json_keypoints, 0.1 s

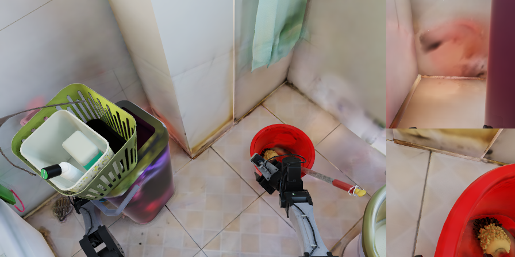R 395 -271 159, 76 21 -62, 43 -87 24, 49. L 637 241 100, 43 -90 -1, -90 -43 3, 52. Camera -1 -17 1306, 49 -5 -87, -29 -95 -10
{"right": {"points": [304.0, -295.2, 233.2, 380.1, -240.6, 150.6, 409.8, -300.4, 167.2]}, "left": {"points": [586.1, 349.6, 101.8, 604.7, 225.8, 101.2, 669.7, 256.3, 99.4]}}

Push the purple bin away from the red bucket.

{"right": {"points": [305.7, -293.2, 231.4, 382.1, -241.5, 148.3, 409.4, -297.5, 163.2]}, "left": {"points": [573.2, 336.0, 91.7, 588.8, 211.9, 92.8, 653.3, 240.1, 85.5]}}
